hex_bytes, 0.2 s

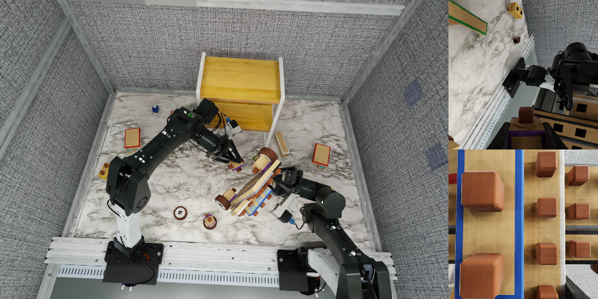R 136 678 282, -96 -19 23, 16 -98 -15, 63. L 54 740 362, 80 44 -41, 38 -90 -23, 31. Camera 981, 2 88 48, 100 -2 0

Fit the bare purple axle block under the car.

8027FB7FF8047FC810C298017FA7FF800800800FFF
